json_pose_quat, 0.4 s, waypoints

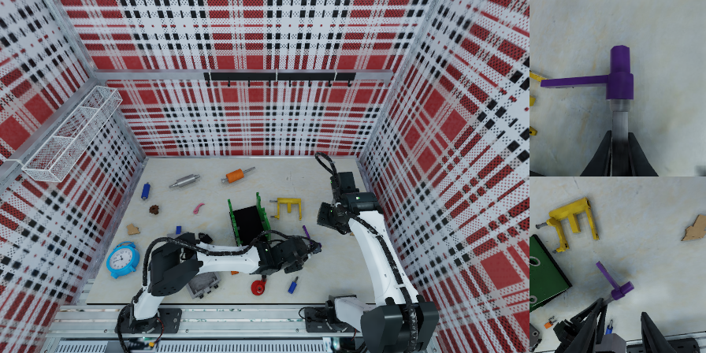R 253 -282 195, 33 5 -94, -28 -95 -15, 40. L 207 -198 51, 45 -52 -73, -89 -29 -34, 13. Camera -124 -71 879, 65 0 -76, 0 -100 0
{"right": {"position": [0.253, -0.282, 0.195], "rotation": [0.053, -0.973, 0.155, -0.162], "gripper": 0.040}, "left": {"position": [0.207, -0.198, 0.051], "rotation": [0.061, 0.716, -0.592, 0.364], "gripper": 0.013}}

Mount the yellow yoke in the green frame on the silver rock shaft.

{"right": {"position": [0.240, -0.261, 0.186], "rotation": [0.106, -0.961, 0.248, -0.067], "gripper": 0.041}, "left": {"position": [0.203, -0.147, 0.091], "rotation": [-0.028, 0.631, -0.643, 0.433], "gripper": 0.000}}
